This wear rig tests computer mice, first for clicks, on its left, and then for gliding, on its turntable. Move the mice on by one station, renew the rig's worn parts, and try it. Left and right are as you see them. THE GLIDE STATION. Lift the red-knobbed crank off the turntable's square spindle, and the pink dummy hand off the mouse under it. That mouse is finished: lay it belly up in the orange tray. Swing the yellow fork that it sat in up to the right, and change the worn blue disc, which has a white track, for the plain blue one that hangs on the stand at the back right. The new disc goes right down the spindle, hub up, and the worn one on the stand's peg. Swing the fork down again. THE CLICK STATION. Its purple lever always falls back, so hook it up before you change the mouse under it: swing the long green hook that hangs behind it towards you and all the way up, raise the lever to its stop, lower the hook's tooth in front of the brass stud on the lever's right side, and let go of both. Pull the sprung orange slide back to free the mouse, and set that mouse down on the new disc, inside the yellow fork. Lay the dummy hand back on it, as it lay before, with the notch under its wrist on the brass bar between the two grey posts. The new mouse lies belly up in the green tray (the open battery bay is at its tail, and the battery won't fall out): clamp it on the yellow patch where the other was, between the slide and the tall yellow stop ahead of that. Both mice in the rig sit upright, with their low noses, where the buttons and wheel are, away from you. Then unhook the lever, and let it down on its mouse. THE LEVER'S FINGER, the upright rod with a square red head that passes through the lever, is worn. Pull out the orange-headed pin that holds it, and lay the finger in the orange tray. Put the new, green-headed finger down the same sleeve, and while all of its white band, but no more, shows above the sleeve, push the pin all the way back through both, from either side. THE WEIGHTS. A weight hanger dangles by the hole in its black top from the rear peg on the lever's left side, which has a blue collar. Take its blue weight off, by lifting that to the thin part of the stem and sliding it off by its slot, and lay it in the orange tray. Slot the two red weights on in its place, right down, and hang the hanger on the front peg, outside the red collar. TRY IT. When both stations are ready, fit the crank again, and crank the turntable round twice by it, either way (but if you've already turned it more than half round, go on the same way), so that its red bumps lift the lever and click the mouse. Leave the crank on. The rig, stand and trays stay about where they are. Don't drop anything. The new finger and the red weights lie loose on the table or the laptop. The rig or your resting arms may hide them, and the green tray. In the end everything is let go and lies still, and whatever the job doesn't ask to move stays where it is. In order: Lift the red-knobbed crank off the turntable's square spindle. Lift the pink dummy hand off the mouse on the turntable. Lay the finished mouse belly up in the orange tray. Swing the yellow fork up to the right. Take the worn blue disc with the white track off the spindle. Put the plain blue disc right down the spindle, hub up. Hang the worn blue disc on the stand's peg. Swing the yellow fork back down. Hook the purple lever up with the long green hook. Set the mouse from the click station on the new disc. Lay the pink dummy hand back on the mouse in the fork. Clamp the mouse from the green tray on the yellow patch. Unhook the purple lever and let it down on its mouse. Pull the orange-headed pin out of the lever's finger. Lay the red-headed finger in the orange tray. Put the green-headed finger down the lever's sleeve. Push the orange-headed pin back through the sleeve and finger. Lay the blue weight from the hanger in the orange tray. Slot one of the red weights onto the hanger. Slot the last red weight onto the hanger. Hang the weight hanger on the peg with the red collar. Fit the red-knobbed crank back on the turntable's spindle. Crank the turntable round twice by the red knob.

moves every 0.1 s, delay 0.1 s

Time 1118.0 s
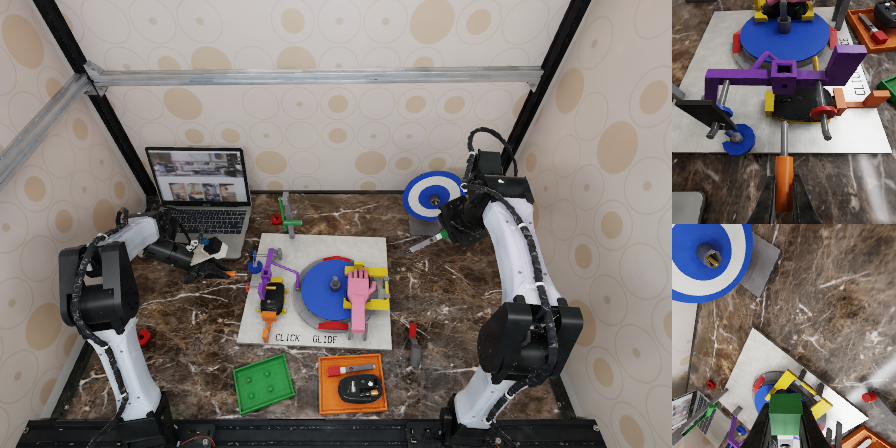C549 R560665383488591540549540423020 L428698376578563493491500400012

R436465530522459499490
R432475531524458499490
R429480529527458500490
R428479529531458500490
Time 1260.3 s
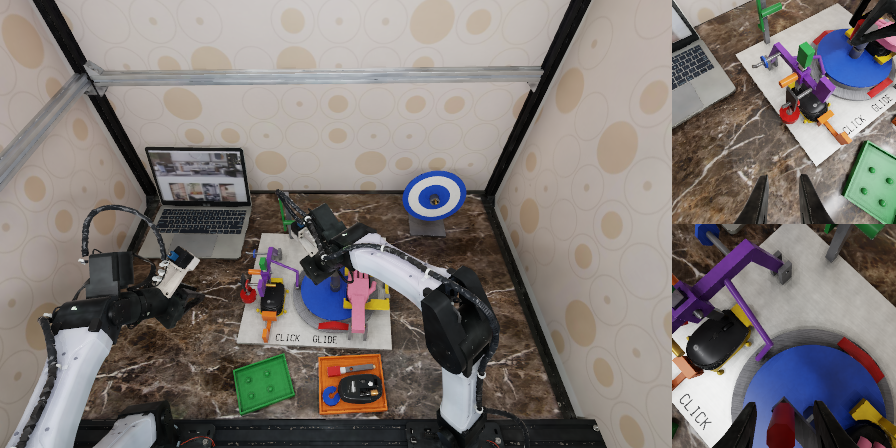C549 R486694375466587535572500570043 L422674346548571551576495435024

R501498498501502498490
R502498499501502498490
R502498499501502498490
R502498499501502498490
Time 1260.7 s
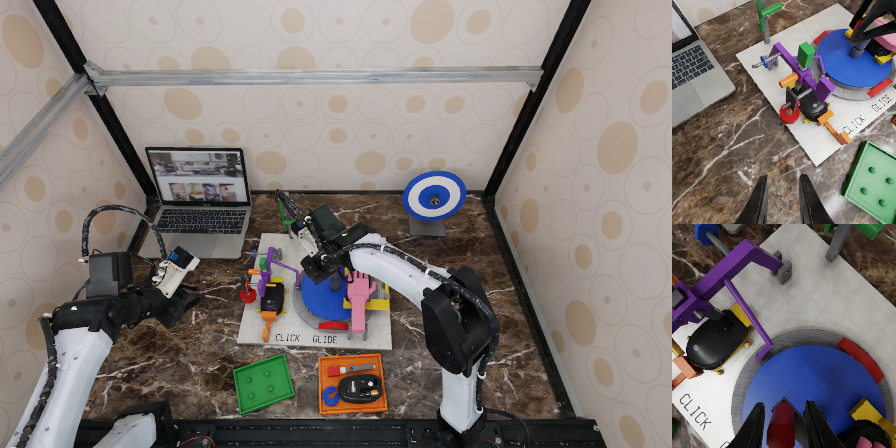C549 R486694375466587535572500570030 L422674346548571551576495435024

R502498498501502498490
R502498498501502498490
R501498498501502498490
R501498498501502499492
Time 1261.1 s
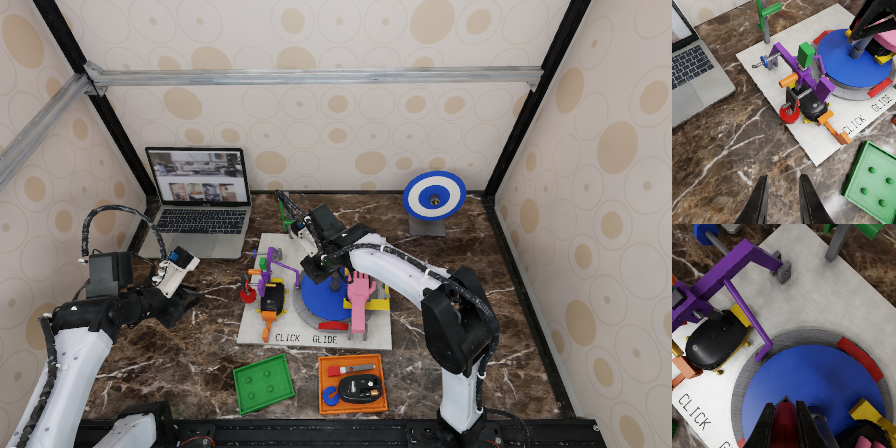C549 R486694375466587535572500569017 L422674346548571551576495435024

R501498499501502499492
R502498499500502499495
R502498498500502499505
R500494493502501500500
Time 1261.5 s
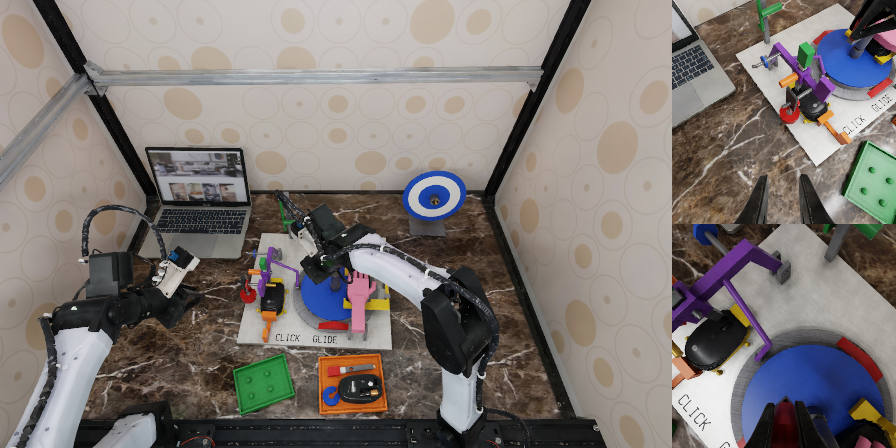C549 R486694375467587536572499569016 L422674346548571551576495435024

R499489488
R501490481
R503490477
R509490472
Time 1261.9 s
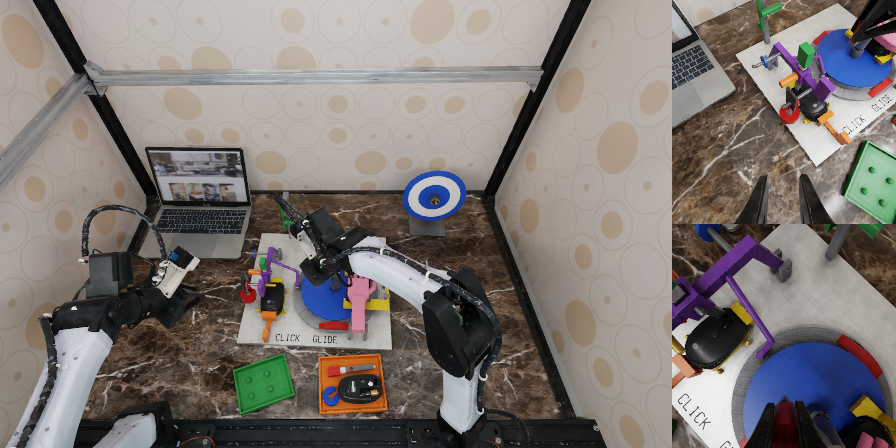C549 R486694373468587537572498569016 L422674346548571551576495435024

R514491469
R522491469500500501500
R528492471499500502500
R534493478
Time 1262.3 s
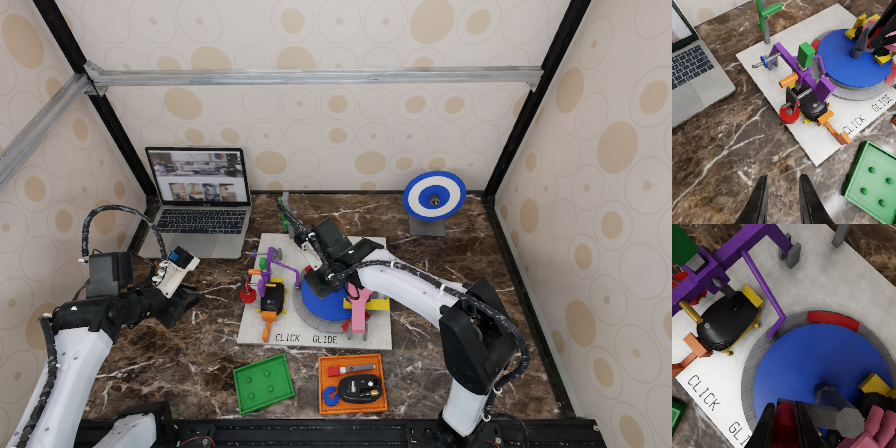C549 R490694366466586537572498569016 L422674346548571551576495435024

R536493484
R538494493499500500500
R539495500499499499500
R537496511
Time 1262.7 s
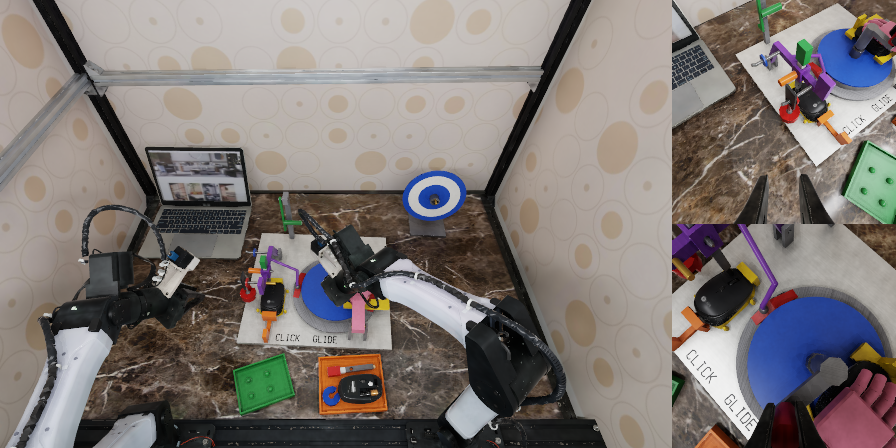C549 R498694362464586536571501570016 L422674346548571551576495435024

R538497522499502497500
R534497532501503496500
R525496539502502496500
R509496541503500497500
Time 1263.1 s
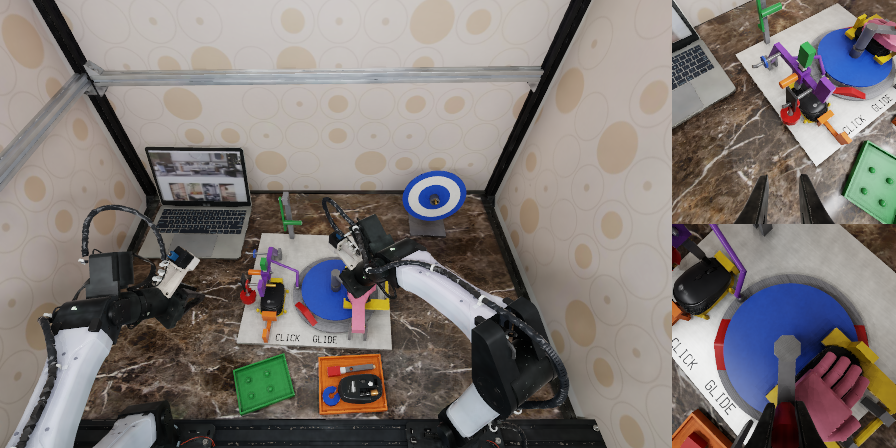C549 R509694367465588533573503569016 L422674346548571551576495435024

R498496540503499498500
R487495535504498499500
R481495531503498498500
R474495524502498498500
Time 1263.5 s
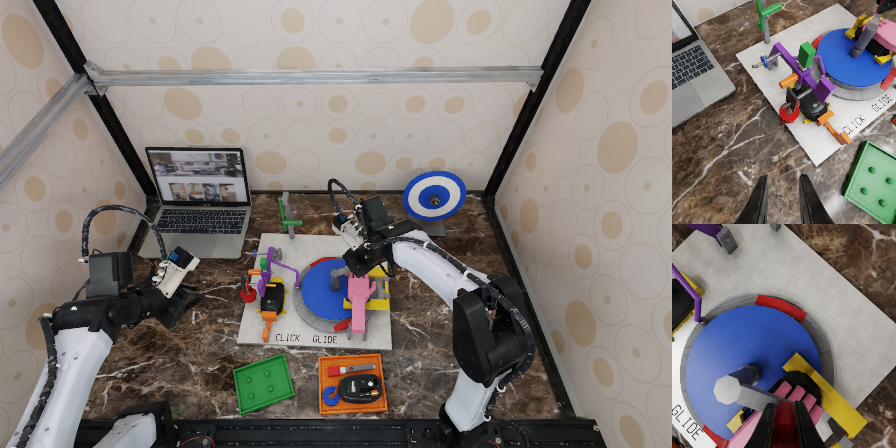C549 R510694380467588536574500567016 L422674346548571551576495435024

R469495519502498498500
R466495510
R465495503
R465494496501501500500
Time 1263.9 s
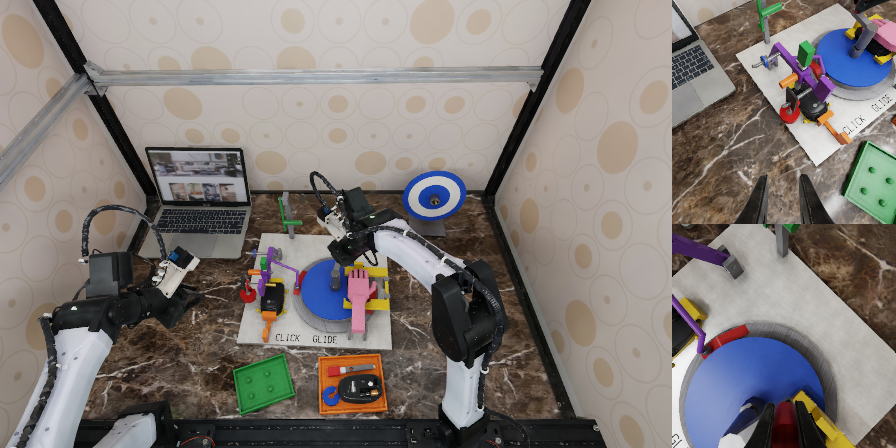C549 R501694387468588536572498569016 L422674346548571551576495435024

R458493491502500502500
R457491479503499504500
R460489468502498504500
R473490462500499503500
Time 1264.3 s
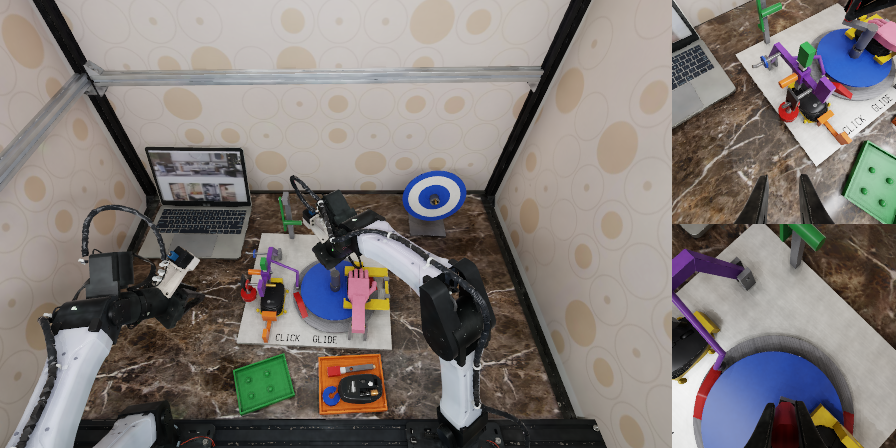C549 R491694384469587538573496569016 L422674346548571551576495435024

R486490461
R498490463501502503500
R505491462501503503500
R514491463499502503500
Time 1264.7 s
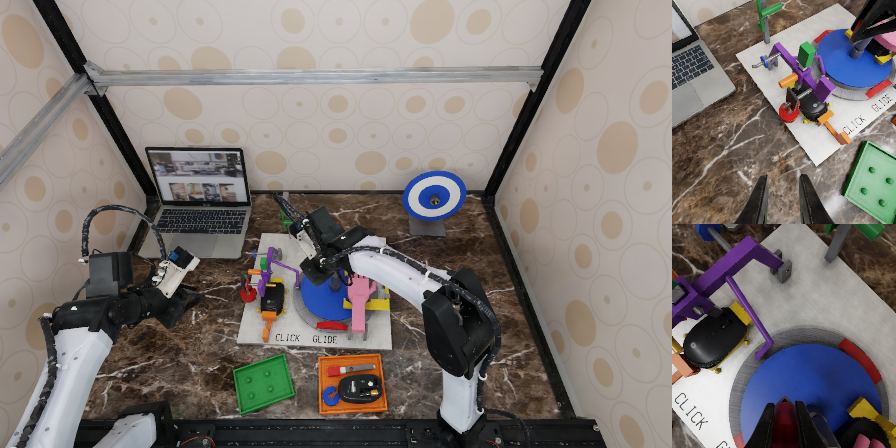C549 R486694373467587537571497570016 L422674346548571551576495435024

R520492465498502502500
R528492472
R533493477
R537494484
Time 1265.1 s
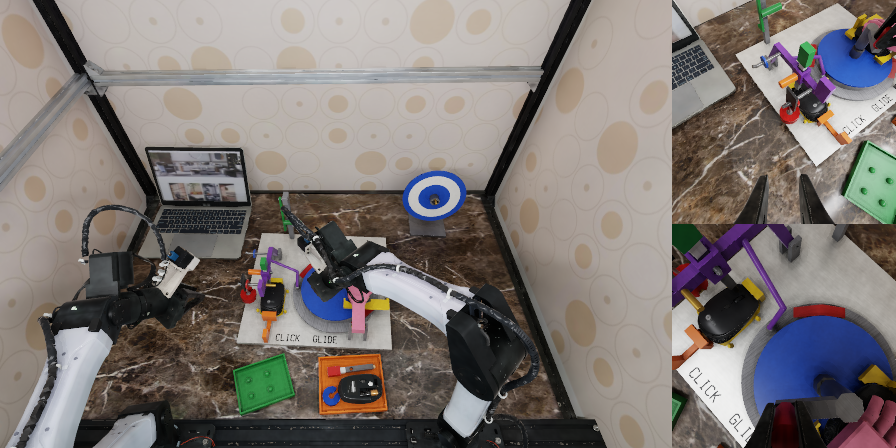C549 R492694364466586537572499569016 L422674346548571551576495435024

R540495489498500500500
R539495500
R539495507
R537496519499501497500
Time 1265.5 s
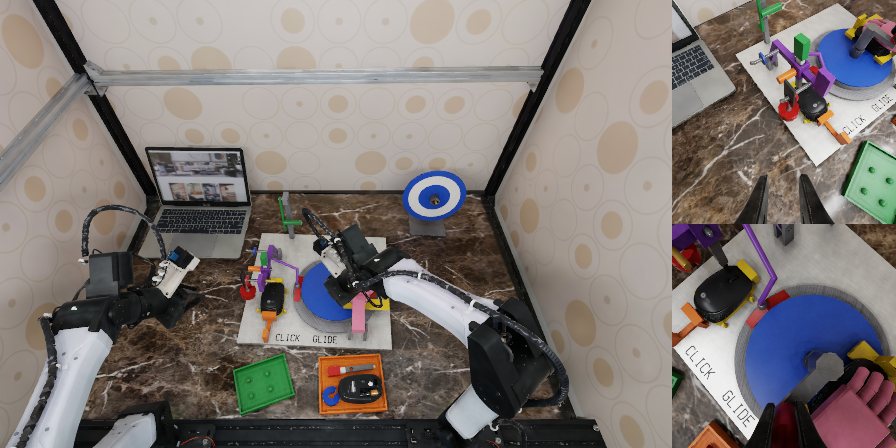C549 R500694362463586535571502571016 L422674346548571551576495435024

R533497530501502497500
R520496537502501497500
R509496540502499498500
R496495538502498499500
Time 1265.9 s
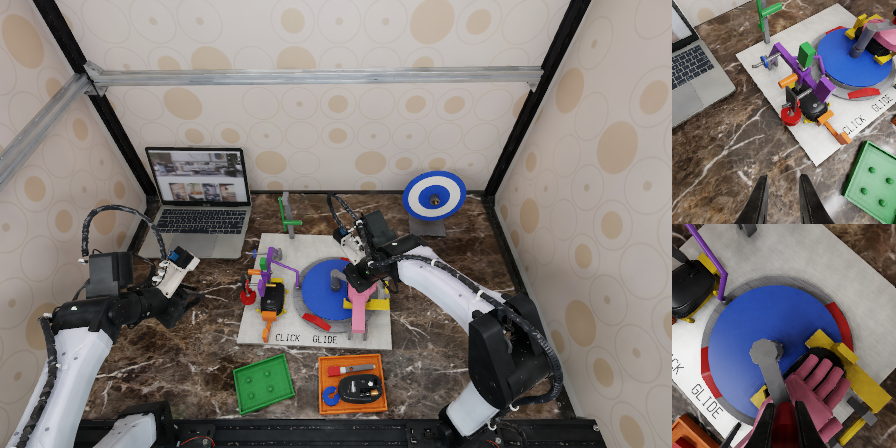C549 R511694371467588535574501567016 L422674346548571551576495435024

R488495535502497500500
R480495528502497499500
R476495524502498498500
R470495516
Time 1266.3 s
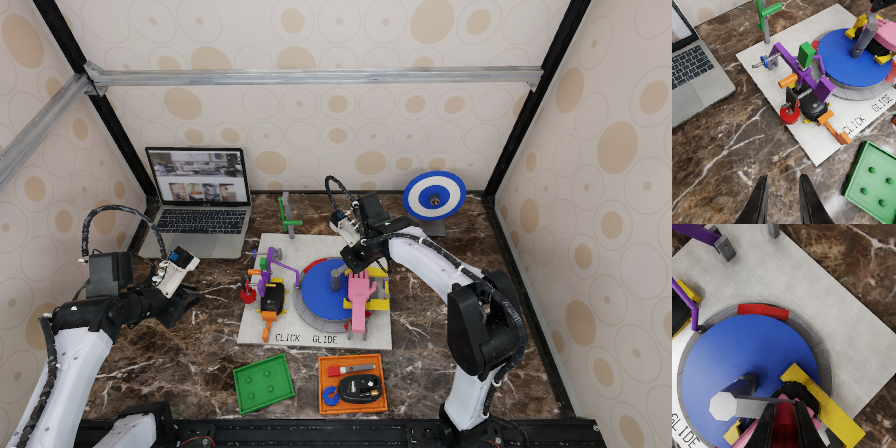C549 R508694383467587536574500568016 L422674346548571551576495435024

R467495511
R465495503
R465495496
R463492487502500501500
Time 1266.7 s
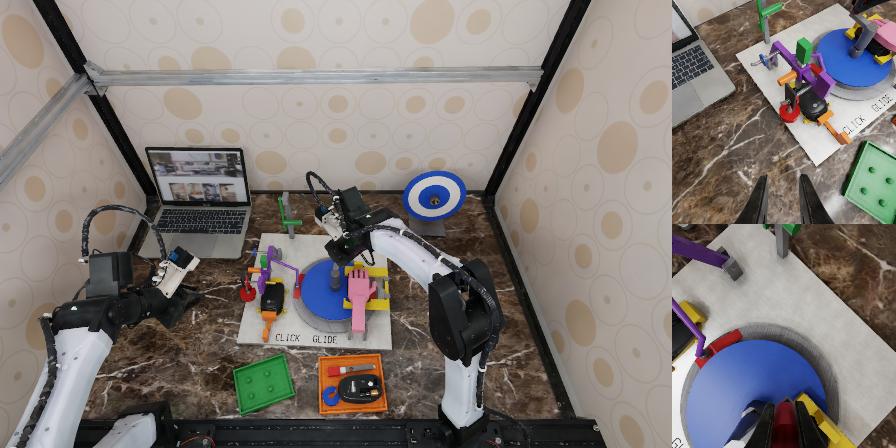C549 R500694387470588536573497568016 L422674346548571551576495435024

R458489478503498504500
R462489469502498504500
R471490463500499504500
R486491462
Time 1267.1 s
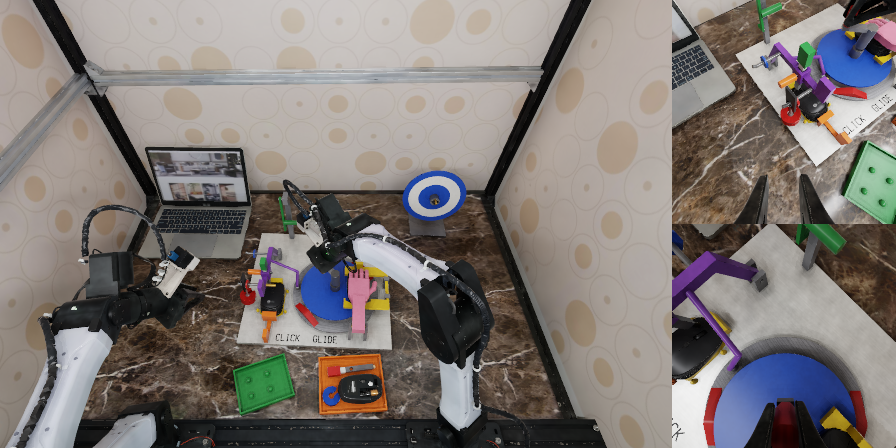C549 R489694381469587537572496570016 L422674346548571551576495435024

R495490466500502502500
R499491473500503502500
R503491476
R505491479
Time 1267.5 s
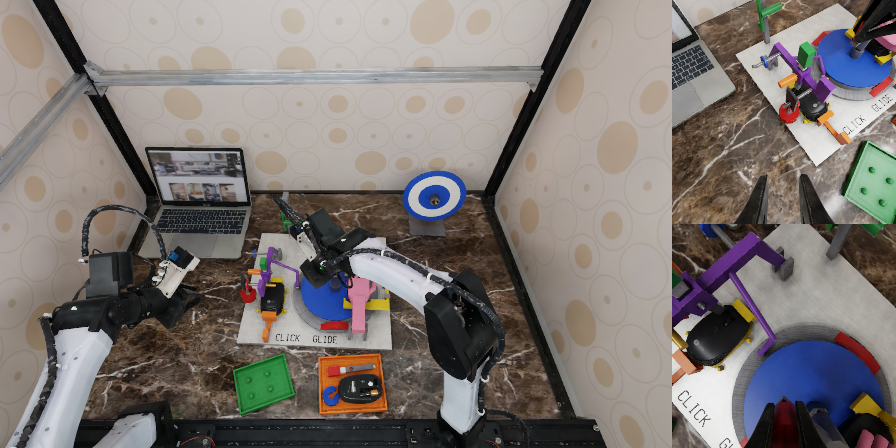C549 R486694373468587537572497570016 L422674346548571551576495435024

R506491480
R506491482
R506491484
R505494488
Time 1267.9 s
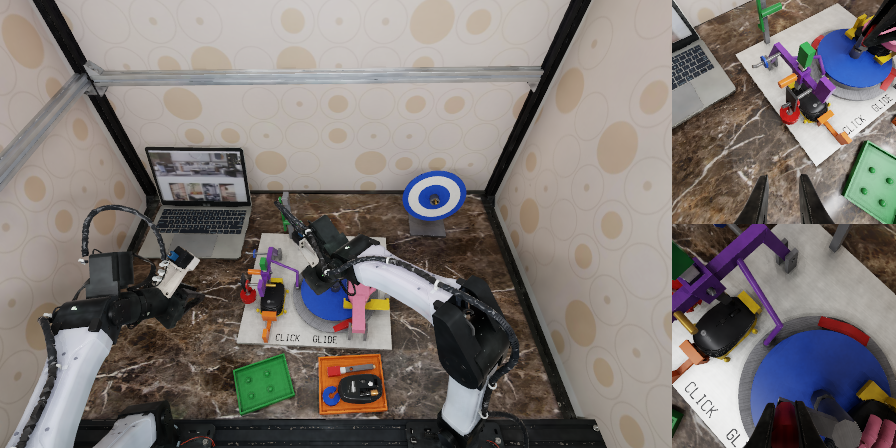C549 R488694369467587538573497569016 L422674346548571551576495435024

R505497492499501500500
R504500494498501499500
R504501494
R504501494
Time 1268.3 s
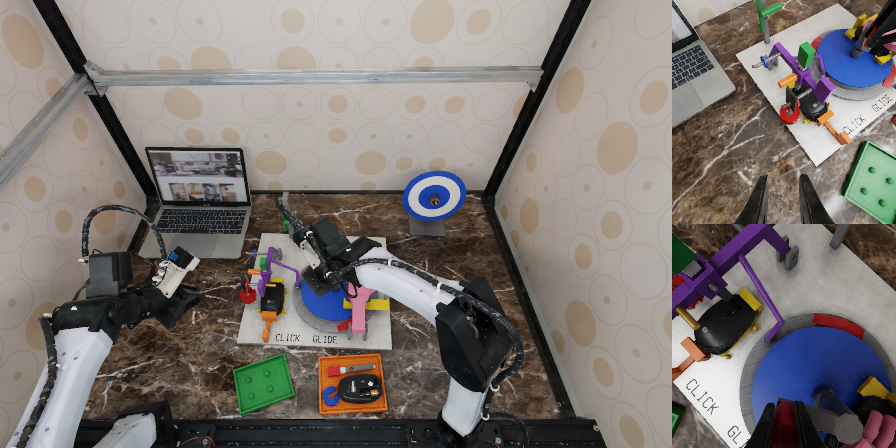C549 R488694368467587538573498569016 L422674346548571551576495435024

R504501494
R505501494
R504501494
R504501494
R504501494
R504501494
R504501494
R504501494
R504501494
R504501495
R504501495
R503501496
R503501496
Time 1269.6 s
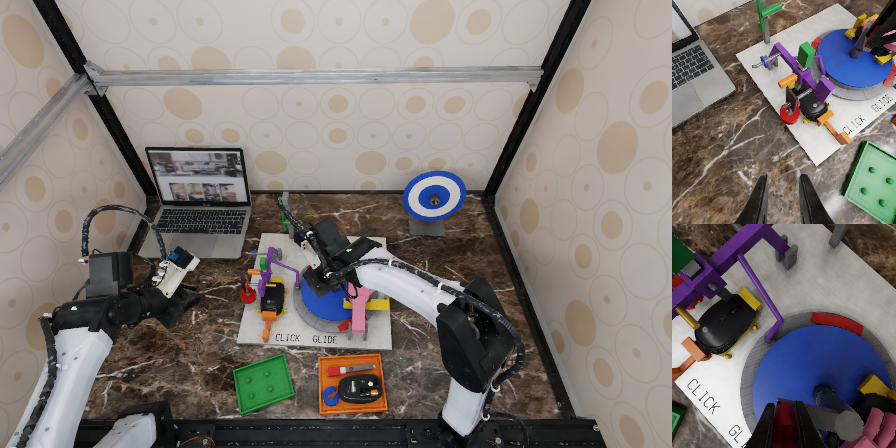C549 R488694368467587538573498568016 L422674346548571551576495435024

R503501496
R503501496
R503501496
R503501496
R503501496
R502501497
R502501498
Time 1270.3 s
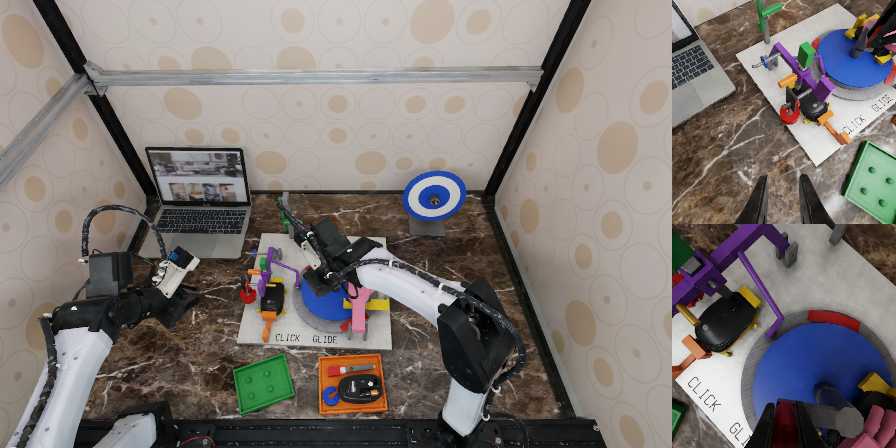C549 R489694367468587537573498568016 L422674346548571551576495435024

hold
hold
hold
R501501499500500499527 L502504509500509500492
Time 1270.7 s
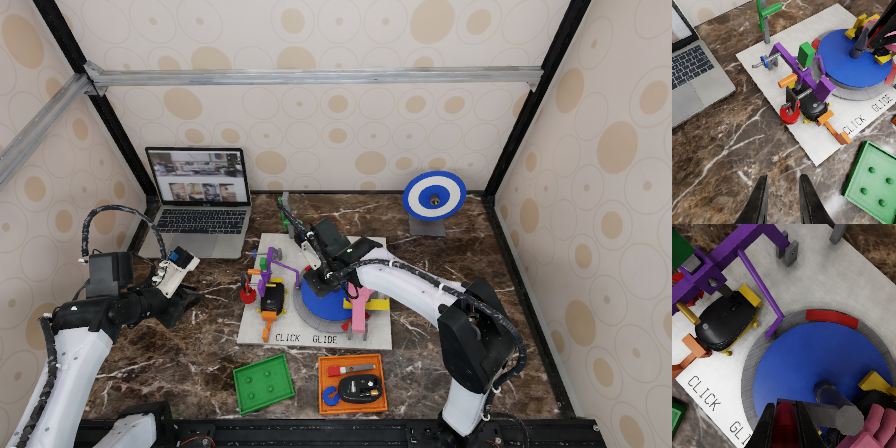C549 R489694367468587537573498568016 L422674346548571551576495435024

R501501499500500499527 L504508519501519499492
R503486498501500500516 L507510530502529498487
R503468498503500502500 L511511536504536497489
R506455494503500502500 L514508537507542496494
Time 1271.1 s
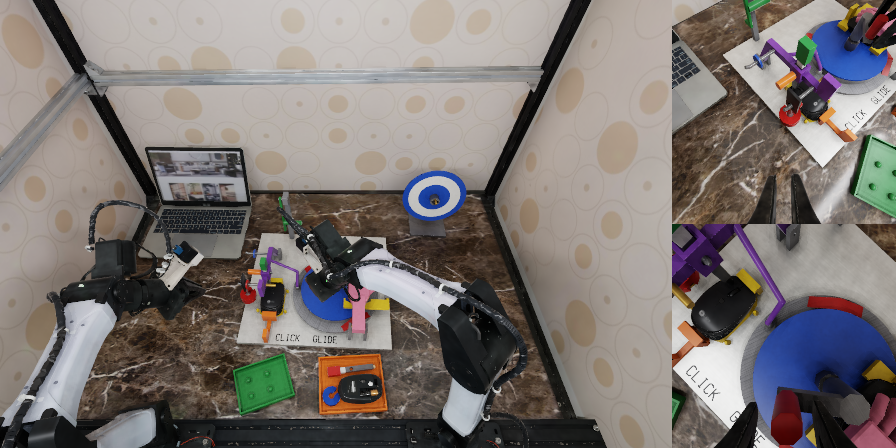C549 R491696364471590533573499568042 L421679353556573540565491425008

R504442496506500504500 L516504535509545495500
R504432496507500506500 L516504533508546494505
R507431493506500505500 L516508527506545493505
R510430490505500504500 L518509517504541493500
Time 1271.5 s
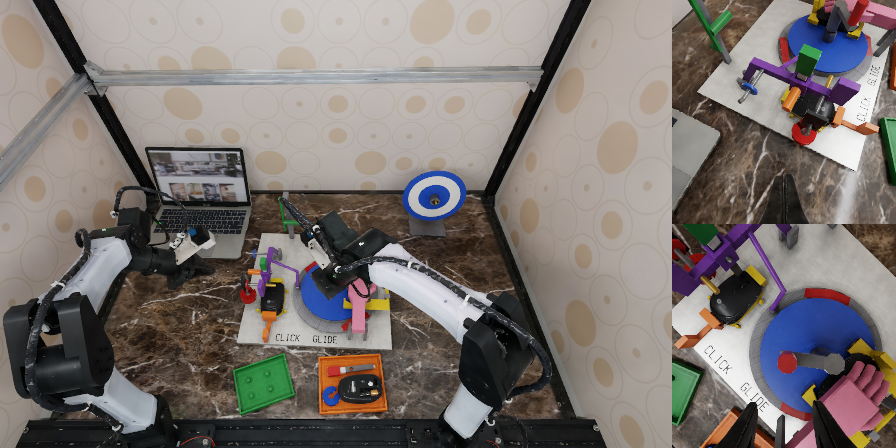C549 R495683359471590533573499568042 L422684370569570518530494405001

R512431488504500503500 L519508509502537493500
R508450492504500503500 L525510497499527493500
R504470497503500502500 L529511491498518494500
R499486501503500502500 L532515485496510494500
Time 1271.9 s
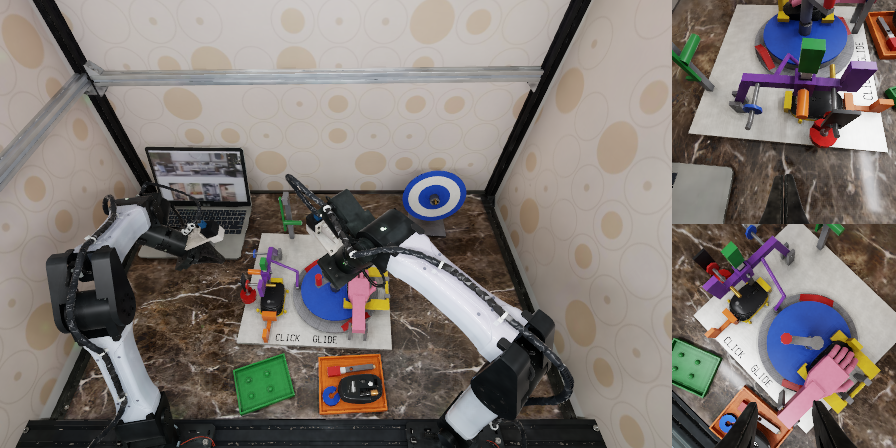C549 R499665355470589534573499568042 L426689379573569498498500400001

R495490506503500502500 L533518487495506495500
R492488509505500504500 L524516490495503495500
R491487511506500504500 L515508495496500496500
R490487512506501505500 L508502497496499496500
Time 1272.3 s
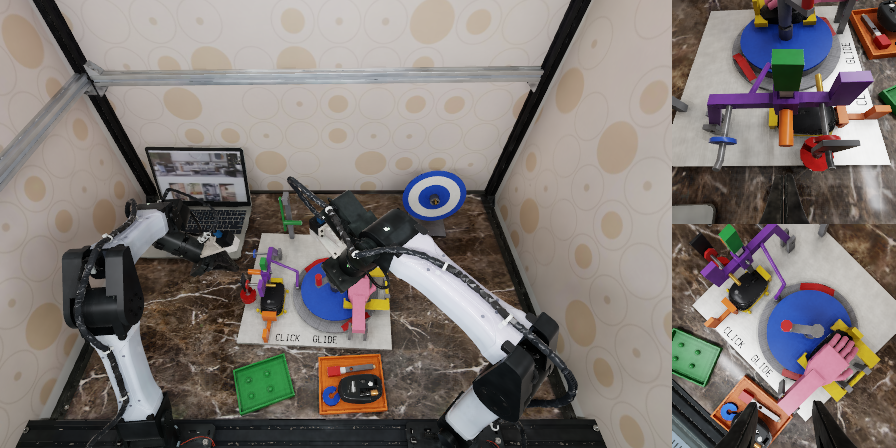C549 R501666353472591532573499569042 L434693377573568492489500401001

R490486512506500505500 L505501495495498496500
R489486512506500505500 L505501493494499496500
R489486512506500505500 L505501493494499496500
R489486512507500505500 L505500492494499496500
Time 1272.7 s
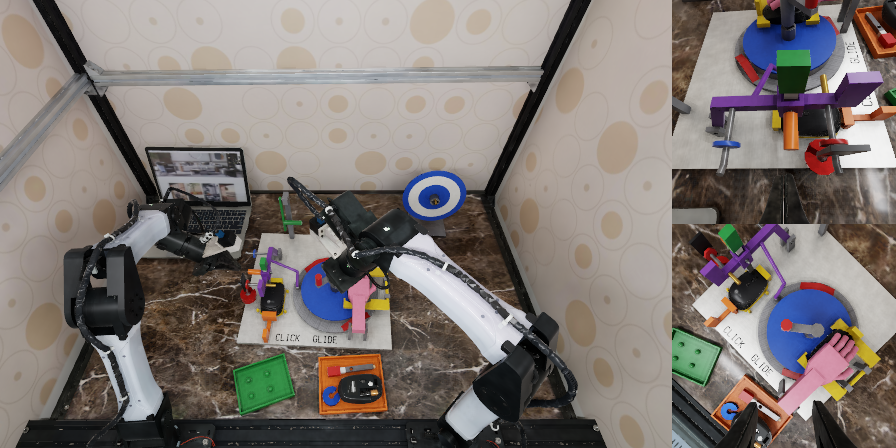C549 R502666353472591531573499568042 L435694378573568493489501401001

R489486512507500505500 L505500492494499496500
R489486512507500505500 L505500492494499496500
R489486513506501505500 L505500492494499496500
R490486513507501505500 L505500492493499496500
R490486513507501505500 L504500493494499497500
R490486513507500505500 L503501494495500498500
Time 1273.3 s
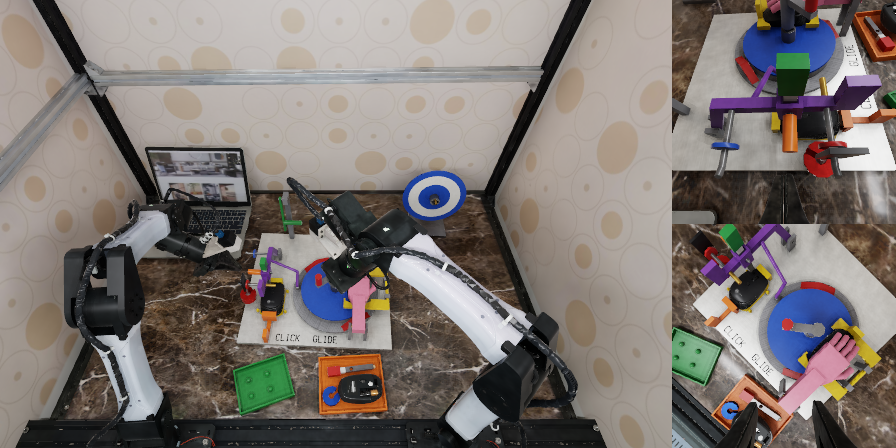C549 R501666353472591531573499569042 L435693378574567493490501401001

R490486513507500505500 L503501494495500498500
R490486513507500505500 L502501494495500498500
R490486513507500505500 L502501494496500498500
R490486513507500505500 L502502495496500499500
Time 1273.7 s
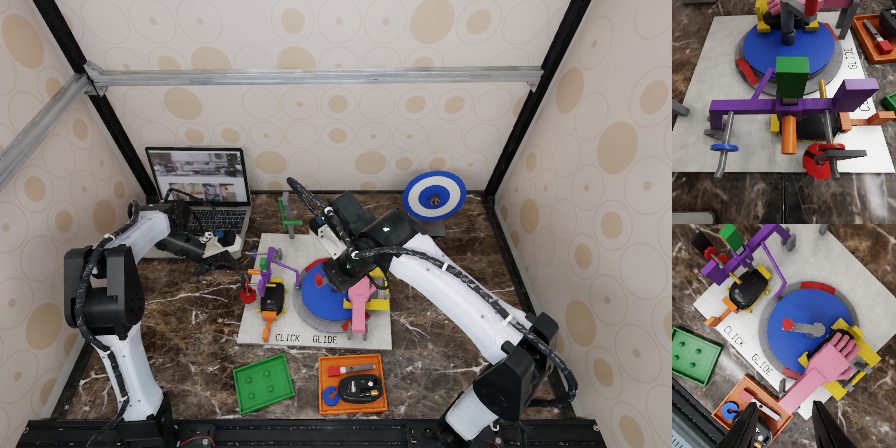C549 R501666353472591531573499568042 L435693377575566493490500400001

R490486513506500505500 L502502495496500499500
R491489511505500504500 L502502495496500499500
R494494507503500502500 L502502495496500499500
R497500505 L502502495496500499500
